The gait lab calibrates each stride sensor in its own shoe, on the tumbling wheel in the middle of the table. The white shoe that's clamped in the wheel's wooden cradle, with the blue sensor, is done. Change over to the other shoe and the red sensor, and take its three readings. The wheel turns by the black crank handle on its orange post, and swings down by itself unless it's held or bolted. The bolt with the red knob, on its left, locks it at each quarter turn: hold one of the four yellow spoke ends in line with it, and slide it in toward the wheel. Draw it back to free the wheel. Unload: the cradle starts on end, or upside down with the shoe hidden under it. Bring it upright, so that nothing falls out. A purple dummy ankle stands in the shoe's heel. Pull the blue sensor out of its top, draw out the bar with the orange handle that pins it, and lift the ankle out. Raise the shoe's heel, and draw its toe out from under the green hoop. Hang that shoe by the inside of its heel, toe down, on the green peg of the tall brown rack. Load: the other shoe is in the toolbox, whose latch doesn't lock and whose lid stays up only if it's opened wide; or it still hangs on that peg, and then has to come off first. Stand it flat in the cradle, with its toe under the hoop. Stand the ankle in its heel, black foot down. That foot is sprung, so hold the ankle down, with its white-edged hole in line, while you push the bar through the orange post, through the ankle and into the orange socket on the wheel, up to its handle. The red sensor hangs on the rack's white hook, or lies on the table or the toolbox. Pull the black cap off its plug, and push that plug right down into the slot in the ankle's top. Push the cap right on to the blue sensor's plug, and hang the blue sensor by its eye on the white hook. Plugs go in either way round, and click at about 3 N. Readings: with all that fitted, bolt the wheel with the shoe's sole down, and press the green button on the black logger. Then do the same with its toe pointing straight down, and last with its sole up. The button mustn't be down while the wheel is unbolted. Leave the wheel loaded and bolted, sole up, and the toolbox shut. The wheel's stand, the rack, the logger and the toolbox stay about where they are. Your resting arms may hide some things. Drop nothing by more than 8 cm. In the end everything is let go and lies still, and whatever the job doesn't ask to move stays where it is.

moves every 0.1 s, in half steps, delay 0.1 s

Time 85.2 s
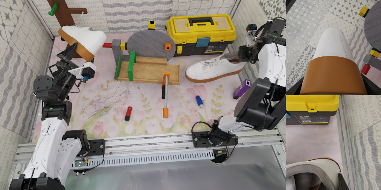C561 R616659388515582555599485496017 L446621365544478587546589499078

R514588530500520518490 L542476485540506537490
R511584522505516513490 L548476484545508540490
R507572515508514509490 L550472484550508543490
R509562516509512506490 L552472483552508545490
R510558520509510506490 L551470481554510546490
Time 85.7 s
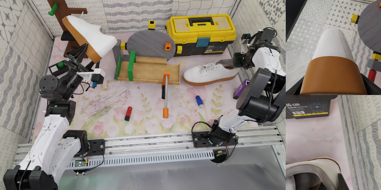C561 R617675390512585550599491492017 L454622364554475580528595510078

R512556520509510504490 L549470482554510544490
R510544518509510504490 L535470483546506534490
R511536514510510508490 L534470485545506532490
R513528514510512510490 L530470486544504528490
R515530511509512513490 L528470488542504528490
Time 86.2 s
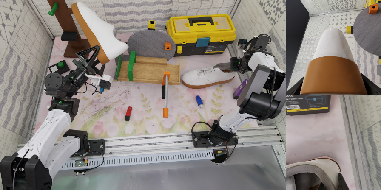C561 R617682391512585552599491492017 L462622363567474570509596527078

R512530508507510513490 L522468487537502519490
R511530506505512513490 L518464488534502518490
R511530504505510513490 L518462490534502516490
R513532503505510513490 L519464492534504518490
R511532504505510513490 L521462492534504518490
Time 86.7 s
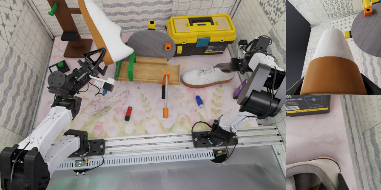C561 R618684392510584553599494492017 L466624363572475564500593537078

R511532504505510513490 L519458492536504517490
R509528504504510511490 L514454491533502512490
R509526504506510509490 L508454490528500507490
R509524504506510509490 L502456491523498503490
R509524504504510507490 L501458494521498502490
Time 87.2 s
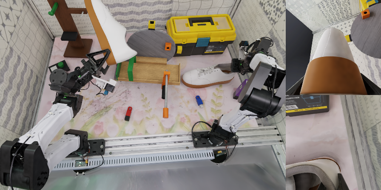C561 R619686391507584553600497491017 L469624363577476560494590544078

R509522504504510507490 L501458494518498500490
R509522504504510507490 L501458494518498500490
R507520505503510505490 L499462494516498501490
R505514505503508504490 L499476496512498500490
R503512505503506504490 L498492500
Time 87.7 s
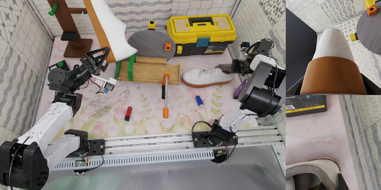C561 R619687391507584554599499488017 L469619362577472558493586551078

R501512506
R501512506 L499506504
R501512506 L499508504
R499512506 L499508504
R499512504 L499508504
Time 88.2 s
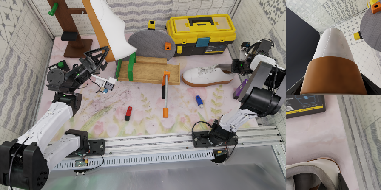C561 R620687391508584554599500486017 L469618361577470557493584554078

R499512504 L499508504
R499512504 L499508504
R499512504 L499508504
R499512504 L499508504
R499512504 L499508504
R499512504 L499508504
R499512504 L501508504
R499512504 L500506502
R499512504 L500504500
R499512504
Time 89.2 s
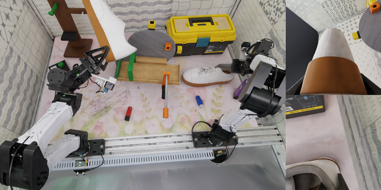C561 R620687391508584554599500486017 L469619362576471558493585552078

R499512504
R499512504
R499512504
R500506502
R500498500500500500490
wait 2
R500500500500500500514
R500500500500500500509
R500500500500500500507
R503504493
R502506491495500497500
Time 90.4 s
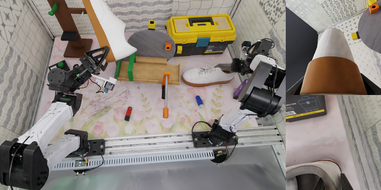C561 R619686392506583556599502486026 L469619362576471558493586551078

R504506491495500495500
R503504493495500497500
R503506493495500497525
R503504493495500497525
R503504493495498497513
R499504494
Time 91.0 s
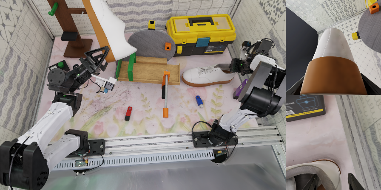C561 R620686392508583555599500485050 L469619362576471558493585552078

R497504495
R497504496
hold
hold
hold
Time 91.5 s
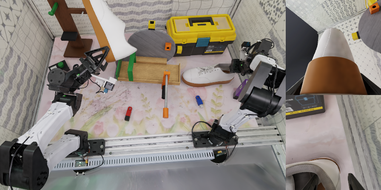C561 R620687392508584554599499486050 L469619362576471558493585552078

hold
R496468478
R494434458
R479404447501502506500
R468384451504504509500
